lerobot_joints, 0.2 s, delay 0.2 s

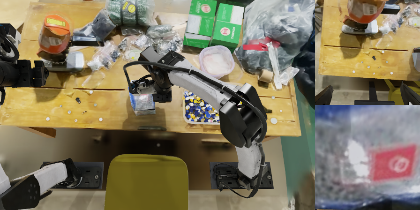R joints 44 122 99 -63 -5 -48, 291 -3 55, -3 12 -99, 100 4 -2, 0. L joints 13 77 98 -85 5 11, 267 359 300, 46 2 -89, 3 -100 0, 92. Camera -6 6 851, 32 0 -95, 0 -100 0
{"right_j1.pos": 44.3, "right_j2.pos": 122.1, "right_j3.pos": 98.8, "right_j4.pos": -63.4, "right_j5.pos": -5.3, "right_j6.pos": -47.8, "right_grip.pos": 0, "left_j1.pos": 13.3, "left_j2.pos": 76.5, "left_j3.pos": 98.2, "left_j4.pos": -85.3, "left_j5.pos": 5.5, "left_j6.pos": 10.7, "left_grip.pos": 100}

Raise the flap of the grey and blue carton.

{"right_j1.pos": 45.0, "right_j2.pos": 118.8, "right_j3.pos": 103.0, "right_j4.pos": -62.1, "right_j5.pos": -13.8, "right_j6.pos": -45.2, "right_grip.pos": 0, "left_j1.pos": 13.3, "left_j2.pos": 76.5, "left_j3.pos": 98.2, "left_j4.pos": -85.3, "left_j5.pos": 5.5, "left_j6.pos": 10.7, "left_grip.pos": 100}
